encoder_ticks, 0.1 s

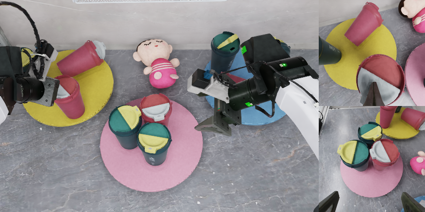R joints 15 104 97 -62 -44 -62, 359 -83 233, 6 74 -67, 100 -9 -1, 93. L joints 4 99 83 -38 13 17, 454 299 187, 58 -19 -79, -30 -95 0, 0. Camera -4 -6 866, 51 3 -86, 1 -100 -2
2223,3236,3154,1338,1544,1345,93,2088,3171,2988,1615,2191,2244,0

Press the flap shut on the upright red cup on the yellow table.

2223,3236,3154,1338,1544,1345,93,2097,3142,2939,1636,2201,2260,0
